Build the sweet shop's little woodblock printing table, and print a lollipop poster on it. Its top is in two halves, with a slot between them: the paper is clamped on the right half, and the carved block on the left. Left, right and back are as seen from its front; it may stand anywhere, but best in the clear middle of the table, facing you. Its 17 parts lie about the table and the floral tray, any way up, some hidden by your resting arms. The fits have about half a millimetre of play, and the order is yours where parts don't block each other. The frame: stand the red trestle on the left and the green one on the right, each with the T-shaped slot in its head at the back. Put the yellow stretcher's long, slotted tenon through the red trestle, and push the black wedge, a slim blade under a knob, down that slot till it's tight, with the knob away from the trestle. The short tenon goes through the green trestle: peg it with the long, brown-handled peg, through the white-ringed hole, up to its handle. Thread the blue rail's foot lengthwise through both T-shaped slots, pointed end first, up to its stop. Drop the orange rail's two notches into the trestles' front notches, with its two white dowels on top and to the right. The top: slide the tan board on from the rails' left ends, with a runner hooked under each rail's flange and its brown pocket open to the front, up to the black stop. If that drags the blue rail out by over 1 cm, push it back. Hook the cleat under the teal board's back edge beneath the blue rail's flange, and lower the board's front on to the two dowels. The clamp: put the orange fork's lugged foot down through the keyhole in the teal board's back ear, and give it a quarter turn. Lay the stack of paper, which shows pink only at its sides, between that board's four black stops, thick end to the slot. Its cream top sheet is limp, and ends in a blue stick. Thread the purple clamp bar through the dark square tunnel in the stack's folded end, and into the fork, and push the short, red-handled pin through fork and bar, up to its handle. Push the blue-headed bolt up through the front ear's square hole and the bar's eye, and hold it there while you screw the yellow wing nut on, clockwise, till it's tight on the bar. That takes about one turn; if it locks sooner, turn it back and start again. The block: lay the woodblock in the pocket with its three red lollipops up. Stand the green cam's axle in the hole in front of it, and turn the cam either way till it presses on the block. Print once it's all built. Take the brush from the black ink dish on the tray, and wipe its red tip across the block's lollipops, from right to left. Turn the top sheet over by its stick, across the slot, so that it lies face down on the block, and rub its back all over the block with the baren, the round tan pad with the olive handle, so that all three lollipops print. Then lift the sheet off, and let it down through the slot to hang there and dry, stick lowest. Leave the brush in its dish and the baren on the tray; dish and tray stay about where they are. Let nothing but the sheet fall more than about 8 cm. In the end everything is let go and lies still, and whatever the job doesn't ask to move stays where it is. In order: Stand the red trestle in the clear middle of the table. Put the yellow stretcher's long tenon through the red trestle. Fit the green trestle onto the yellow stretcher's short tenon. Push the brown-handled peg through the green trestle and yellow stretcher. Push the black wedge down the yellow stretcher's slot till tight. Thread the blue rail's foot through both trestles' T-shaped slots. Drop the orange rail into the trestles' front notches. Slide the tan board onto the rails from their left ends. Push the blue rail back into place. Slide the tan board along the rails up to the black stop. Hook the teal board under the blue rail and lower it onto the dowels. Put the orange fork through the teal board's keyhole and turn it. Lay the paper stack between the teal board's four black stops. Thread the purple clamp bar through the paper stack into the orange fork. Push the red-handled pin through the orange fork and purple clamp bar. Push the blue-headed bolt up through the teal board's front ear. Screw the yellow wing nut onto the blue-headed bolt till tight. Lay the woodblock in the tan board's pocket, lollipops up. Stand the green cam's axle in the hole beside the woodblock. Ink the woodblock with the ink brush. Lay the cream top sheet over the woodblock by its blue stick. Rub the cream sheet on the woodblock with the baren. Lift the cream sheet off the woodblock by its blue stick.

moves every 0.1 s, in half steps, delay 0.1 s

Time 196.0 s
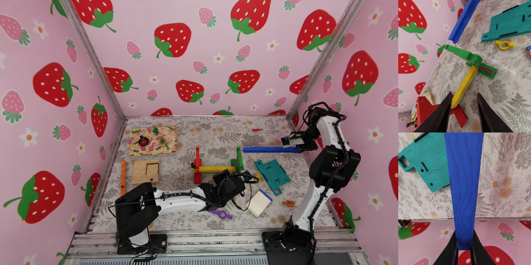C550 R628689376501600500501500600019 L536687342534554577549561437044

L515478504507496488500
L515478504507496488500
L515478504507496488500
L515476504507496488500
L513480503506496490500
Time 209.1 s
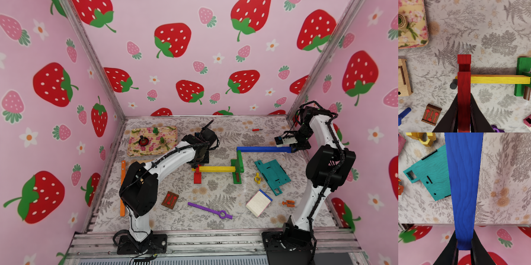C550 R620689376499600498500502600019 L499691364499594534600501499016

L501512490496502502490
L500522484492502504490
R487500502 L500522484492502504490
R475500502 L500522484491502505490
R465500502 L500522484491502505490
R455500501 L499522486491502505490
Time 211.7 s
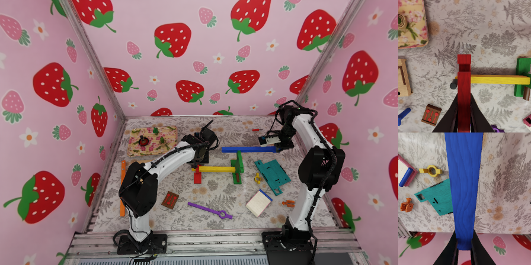C550 R601688376500600497499503600019 L499691364500594534600501499016

R489506504 L498520490492500504490
R492504504 L498520490492500504490
R496502505 L498520490492500504490
R500502503 L498520490492500504490
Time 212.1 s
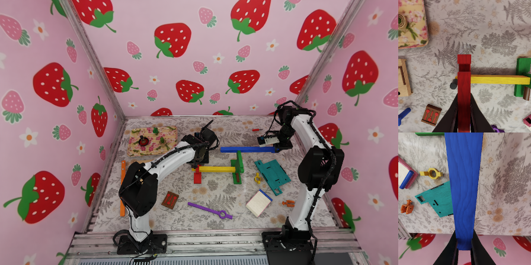C550 R599689376499600497499503600019 L499691364500594534600501499016

R502500504 L498520490492500504490
R503500503 L498520490492500504490
R503500503 L498518490492500504490
R503500503 L498520490492500504490
R503500503 L498520490492500504490
R503500503 L498520490492500504490
R503500503 L498520490492500504490
R503500503 L498518490492500504490
R490500502 L498520490492500504490
R477500502 L498520490492500504490
R466500503 L498520490492500504490
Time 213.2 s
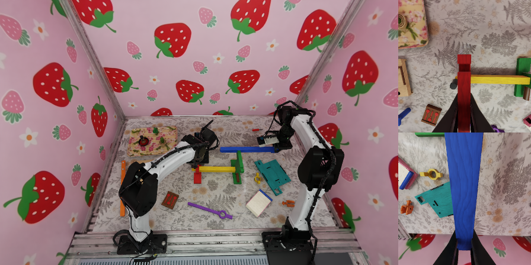C550 R598689376499600498499502600019 L499691364500594534600501499016

R460500501 L498520490492500504490
R460500501 L498520490492500504490
R464500499 L498520490492500504490
R464500499 L498520490492500504490
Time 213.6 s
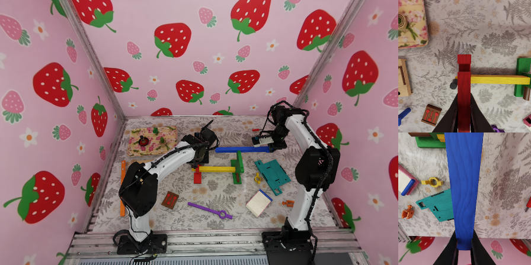C550 R591689377499600498498502600019 L499691364500594534600501499016

R464500499 L498520490492500504490
R464500499 L498520490492500504490
R463500500 L498520490492500504490
R462500499 L498520490492500504490
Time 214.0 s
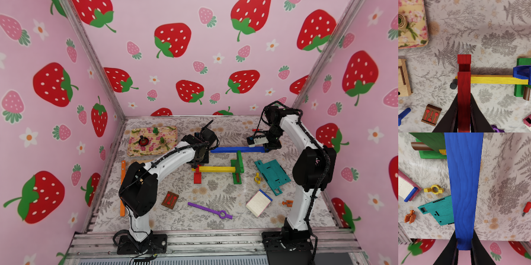C550 R585689376499600499498501600019 L499691364500594534600501499016

R462500499499504502490 L498520490492500504490
R473500501 L498520490492500504490
R476500501 L498520490492500504490
R477500502 L498520490492500504490
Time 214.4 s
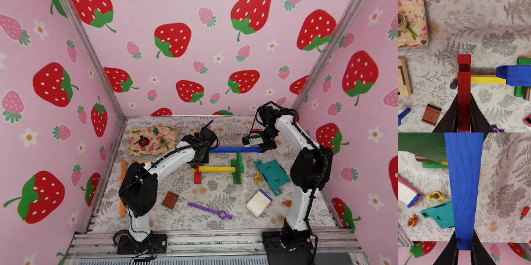C550 R581689376499600499499501600019 L499691364500594534600501499016

R475500502 L498520490492500504490
R479500503 L498520490492500504490
R481500505 L498520490492500504490
R479502503 L498520490492500504490
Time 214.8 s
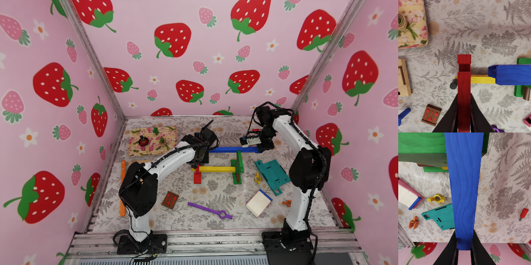C550 R578689376500600499499501600019 L499691364500594534600501499016

R475502505 L498520490492500504490
R472502505 L498520490492500504490
R476502503 L498520490492500504490
R481504505 L498520490492500504490
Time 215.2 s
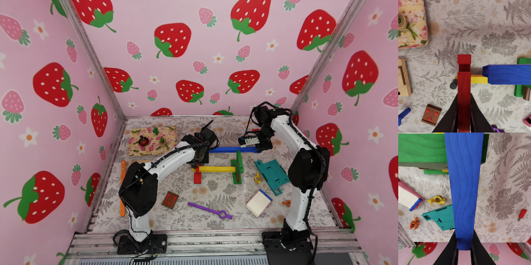C550 R576688376501600500499500600019 L499691364500594534600501499016

R483504504496502505490 L498520490492500504490
R486504504496502505490 L498520490492500504490
R486504504496502505490 L498520490492500504490
R488504505498500506490 L498520490492500504490
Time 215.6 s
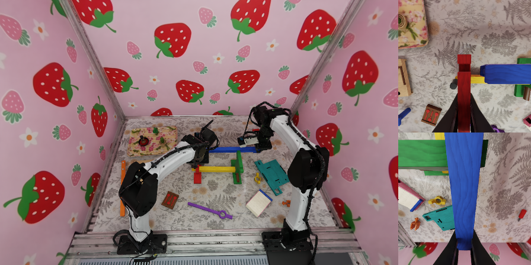C550 R576688376501600499500501600019 L499691364500594534600501499016

R488504505 L498520490492500504490
R492504504 L498520490492500504490
R495502503 L498520490492500504490
R496502502 L498520490492500504490
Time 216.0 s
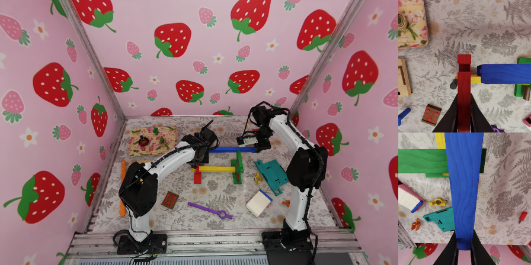C550 R574689376499600498499502600019 L499691364500594534600501499016

L498520490492500504490
L498520490492500504490
L498520490492500504490
L498520490492500504490
L498520490492500504490
L498520490492500504490
L498520490492500504490
R494500498503504500490 L498520490492500504490
R490500494504506498490 L498520490492500504490
R491500492504506498490 L498520490492500504490
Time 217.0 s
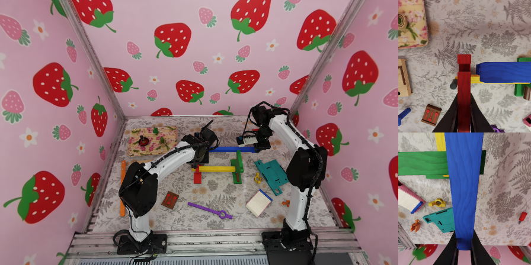C550 R574689376498600498500502600019 L499691364500594534600501499016

R492500494 L498520490492500504490
R493500496 L498520490492500504490
R494500498 L498520490492500504490
R494500495 L498520490492500504490
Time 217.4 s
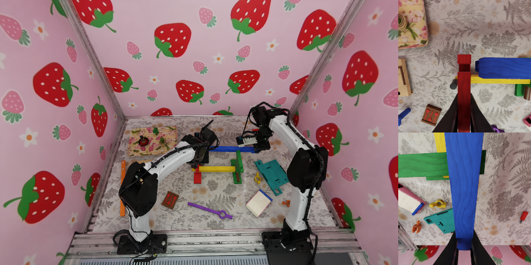C550 R574689376498600499502501600019 L499691364500594534600501499016

R494500495 L498520490492500504490
R495500496 L498520490492500504490
R495500496 L498520490492500504490
R497502497 L498520490492500504490
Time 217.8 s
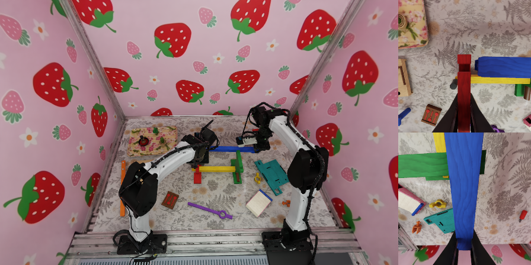C550 R574689376499600500503500600019 L499691364500594534600501499016

R497502497 L498520490492500504490
R497502497 L498520490492500504490
R497502497 L498520490492500504490
R497502497 L498520490492500504490
R497502497 L498520490492500504490
R497502497 L498520490492500504490
R497502497 L498520490492500504490
R496502499 L498520490492500504490
R496502499 L498520490492500504490
R496502499 L498520490492500504490
R496502499 L498520490492500504490
R496502499 L498520490492500504490
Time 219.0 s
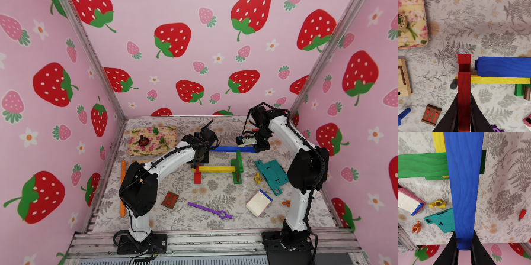C550 R574689376500600501503499600019 L499691364500594534600501499016

R496502499 L498520490492500504490
R496502499 L498520490492500504490
R496502499 L498518490492500504490
R496502499 L498520490492500504490
R496502499 L498520490492500504490
R496502499 L498520490492500504490
R496502499 L498520490492500504490
R496502499 L498520490492500504490
R496502499 L498520490492500504490
R496502499 L498520490492500504490
R496502499 L498520490492500504490
R492504501496498502490 L498518490492500504490
R489504501496496502490 L498520490492500504490
R489504501496496502490 L498520490492500504490
R489504501496496502490 L498520490492500504490
R489504501495496503490 L498520490492500504490
R489504501495496503490 L498520490492500504490
R489506501495496503490 L498520490492500504490
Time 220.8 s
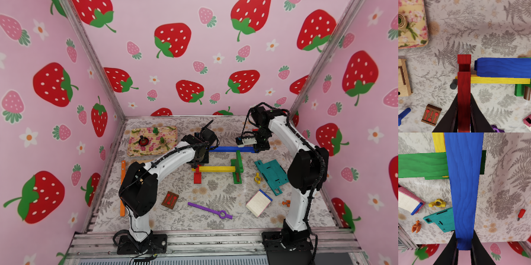C550 R574688376501600501502499600019 L499691364500594534600501499016

R489506501495496503490 L498520490492500504490
R489506501496496505490 L498520490492500504490
R490506499496498505490 L498520490492500504490
R510502498 L498520490492500504490
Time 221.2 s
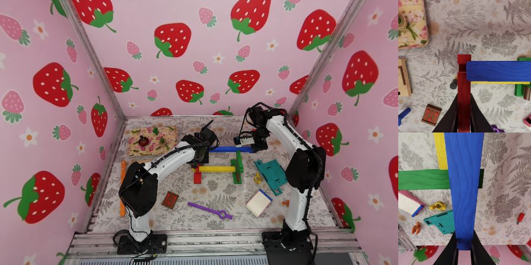C550 R571689376500600500501500600019 L499691364500594534600501499016

R513502498 L498520490492500504490
R511502499 L498518490492500504490
R511502499 L498520490492500504490
R511502499 L498518490492500504490
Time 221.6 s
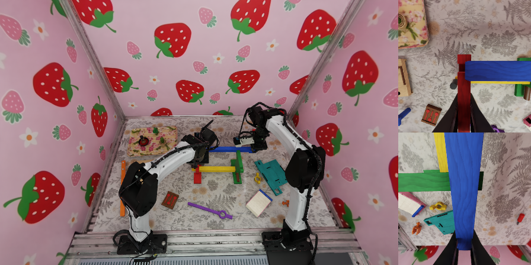C550 R571689376499600500501500600019 L499691364500594534600501499016

R510502498 L498518490492500504490
R507502498 L498518490492500504490
R505502497 L498518490492500504490
R503500497 L498518490492500504490
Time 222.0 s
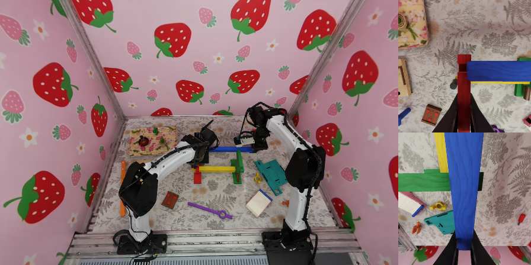C550 R571689376499600499501501600019 L499691364500594534600501499016

L498518490492500504490
L498518490492500504490
L498518490492500504490
L498518490492500504490
L498518490492502504490
L498520490492502504490
L498518490492500504490
L499518489492500504490
L498518490492500504490
R493500499 L498518490492500504490
R486500498503502500490 L498520490492502504490
R486500498 L498518490492500504490
R481500497 L498518490492500504490
R476500498 L498518490492500504490
R472498500 L498518490492500504490
R467498499 L498518490492500504490
R464498499 L498520490492500504490
R463500500 L498520490492500504490
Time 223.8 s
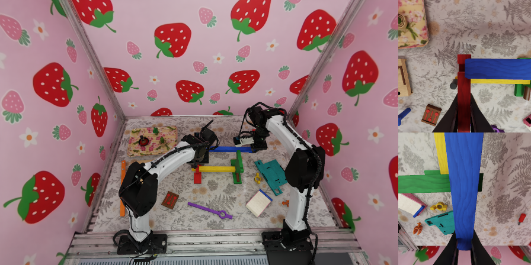C550 R570689376499600499502501600019 L499691364500594534600501499016

R465500502 L498518490492500504490
R467500501 L498518490492502504490
R475502502 L498518490492500504490
R480500502 L498518490492500504490
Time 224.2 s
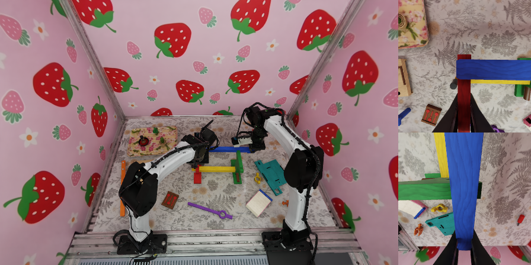C550 R568689376500600500502500600019 L499691364500594534600501499016

R480500502 L498518490492500504490
R480502502 L498518490492500504490
R485502503 L498518490492500504490
R493502502 L498518490492500504490
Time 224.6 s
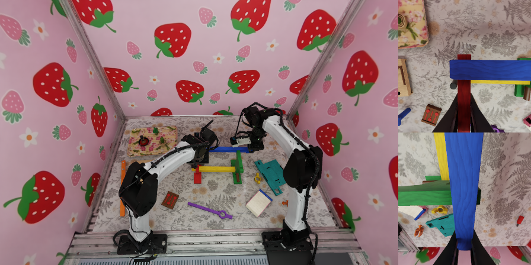C550 R566689375500600500502500600019 L499691364500594534600501499016

R497502503 L498518490492500504490
R497502503 L498518490492500504490
R497502503 L498520490492500504490
L498520490492500504490
L498518490492502504490
L498518490492502504490
L498518490492500504490
L498518490492500504490
L498518490492500504490
L498518490492500504490
R489502501 L498518490492500504490
R479502500500500503490 L498518490492500504490
R470502501 L498520490492500504490
R463502500500500506490 L498520490492500504490
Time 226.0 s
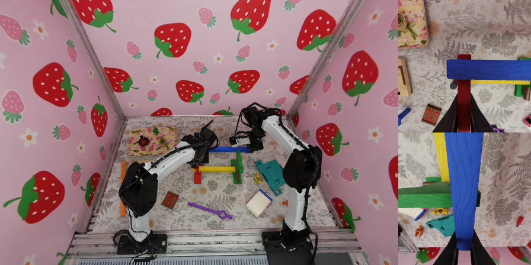C550 R565689376499600500502500600019 L499691364500594534600501499016

R469500500 L498518490492500504490
R474500499 L498518490492500504490
R474500499 L498518490492500504490
R474500499 L498518490492502504490
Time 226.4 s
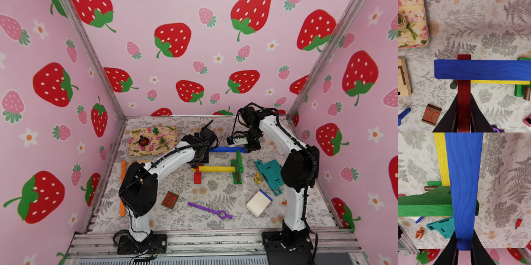C550 R562689376499600500502500600019 L499691364499594534600501499016

R473500501 L498518490492502504490
R472500502 L498518490492500504490
R473500501 L498518490492500504490
R476500501 L498518490493500502490
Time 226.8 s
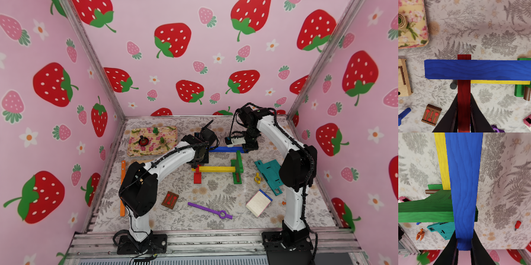C550 R559689376498600500501500600019 L499691364499594534600501499016

R483500501 L498518490493500502490
R486500501 L498520490492500504490
R487500500 L498520490492500504490
R490500499 L498520490492500504490
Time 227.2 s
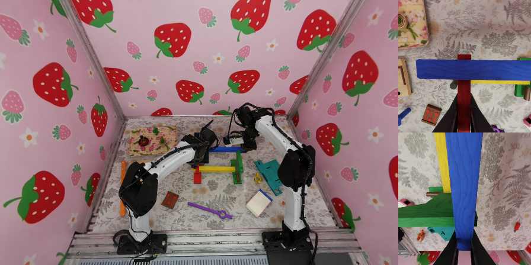C550 R558689376498600500502500600019 L499691364499594534600501499016

R490500499 L499520489492500504490
R490500499 L498518490492500504490
R490500499 L498518490492500504490
R490500499 L498518490492502504490
R490500499 L498518490492502504490
R490500499 L498518490492500504490
R490500499 L499518489492500504490
R490500499 L499518489493500502490
R490500499 L498518490493500502490
R490500499 L498520490492500504490
R490500499 L498518490492502504490
R490500499 L498518490492502504490
R497500500 L498518490493500502490
R502500501 L499518489492500504490
R504500501 L499518489492500504490
R509500502500500500490 L498518490492500504490
R514500502 L498518490492502504490
R514500502 L498518490492502504490
R513500500 L498518490493500502490
R512500502 L498518490493500502490
R512500502 L499520489492500504490
R512500502 L498520490492500504490
R513500503 L498518490492500504490
R512500502 L499518489492500504490
R512500502 L498520490492500504490
R510500501 L498518490492500504490
R508500499 L498518490492502504490
R506500500 L498518490492502504490
R504500498 L498518490493500502490
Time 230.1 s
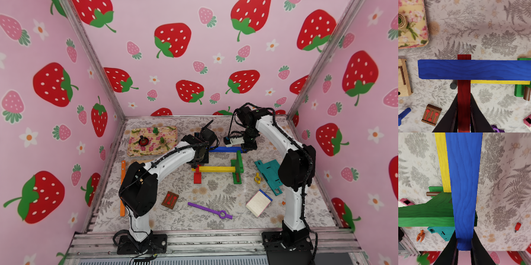C550 R559689376497600499502501600019 L499691364499594534600501499016

L499518489493500502490
L499518489492500504490
L498520490492500504490
L498518490492500504490
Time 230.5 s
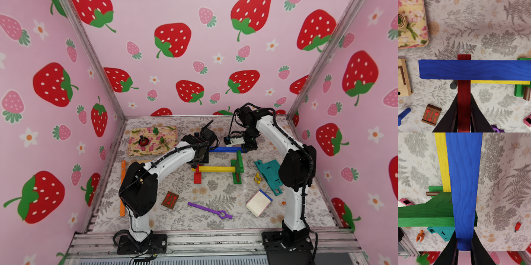C550 R559689376497600500502501600019 L499691364499594534600501499016

L498518490492500504490
L498520490492500504490
L498520490492500504490
R504500501501502498530 L498518490492502504490
R503500500500502497530 L498518490492500504490
R504498501501502496524 L498518490492500504490
R509490508505502494500 L498518490492500504490
R512490507504502493500 L498520490492500504490
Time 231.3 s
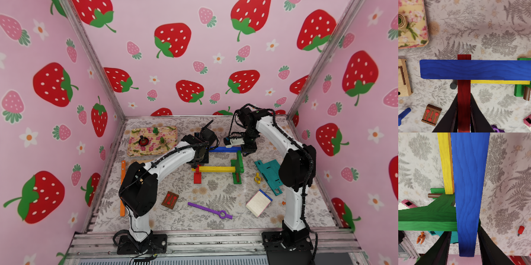C550 R558690375495600498501502600047 L499691364499594534600501499016

R512490507504502493500 L498518490492500504490
R509492508504502493500 L498518490493500502490
R509496502502502494500 L498518490492500504490
R507500498 L498520490492500504490
R505502497 L498518490492500504490
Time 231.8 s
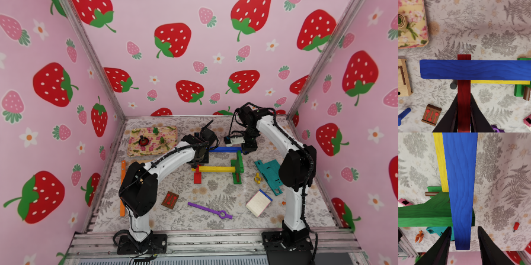C550 R559689376497600501501499600047 L499691364499594534600501499016

R503502497 L498518490492500504490
R501502496 L498520490492500504490
L498518490492500504490
L498518490492500504490
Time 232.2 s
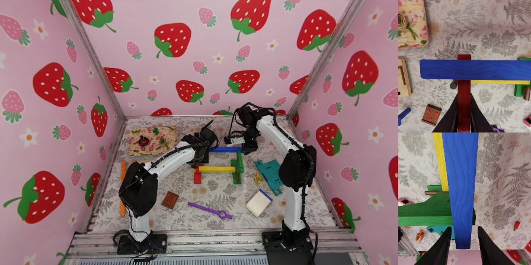C550 R559689376498600500502500600047 L499691364499594534600501499016

L498518490492500504490
L498518490492500504490
L498518490492500504490
L498518490492500504490
L498518490492502504490
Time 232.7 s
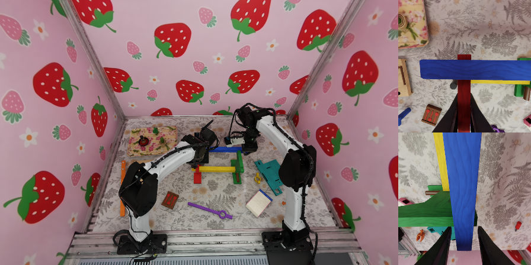C550 R560689376498600500502501600047 L499691364499594534600501499016

L498518490492502504490
R499496502 L498518490492500504490
R500476503 L498506499497500500490
R500456503 L498494509501498498490
R500450503 L498494509501500498530
R500460500 L502494507501500498530
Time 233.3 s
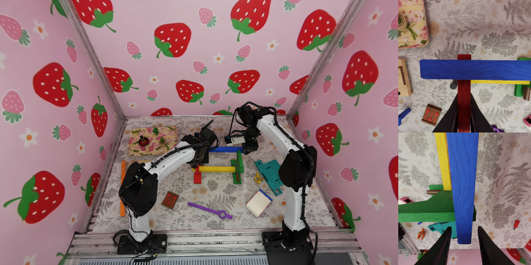C550 R559684377497600503502498600047 L499691364500594534600500499022

R502480494493500499500 L502492507503500500523
R502486494493500499500 L498478512508498499500
R500486497 L497468516511498499500
R501486496 L497466516513498498500
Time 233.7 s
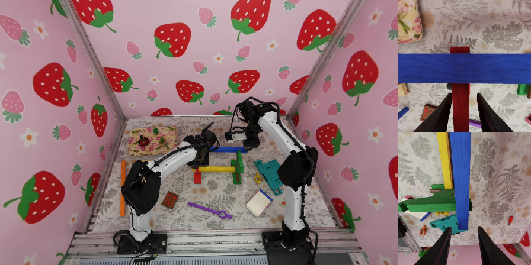C550 R559680376497600502502498600047 L500695362500596529600501498045

R500490497 L497466516511498499500
L498468514511498499500
L498468514510498498500
R499504502 L498472512510500498500
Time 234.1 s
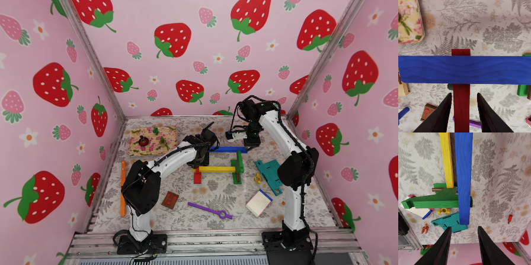C550 R560678375498600501502499600047 L500694363499595531600502498045

R499504504 L499478507507500498500
L499486504
L500496503
hold
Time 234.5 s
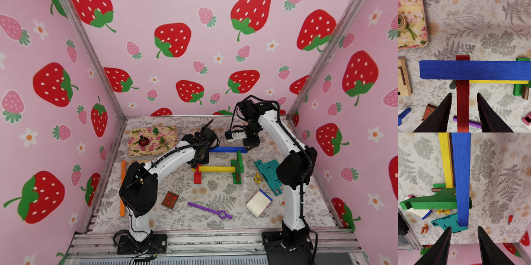C550 R559679376498600501502499600047 L500690364500594534600501498045

R501498496 L500504500
R501498496
R501500496 L500504500
R501500496
R502500494
R502500494
R502500494 L501504498
R502500494 L501504498
R501500496 L503476487
R502500494 L505448475
